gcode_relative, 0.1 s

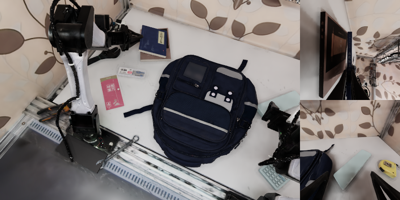R 360 -297 94, 96 5 -28, 3 -100 -8, 93. L 474 343 77, 71 -64 -28, 19 -21 96, 9. Camera -122 2 706, 44 22 -87, 43 -90 0

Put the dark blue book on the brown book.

T2 G91 G1 X0.9 Y0.3 Z-1.9 A0.0 B0.0 C0.1 S0.0
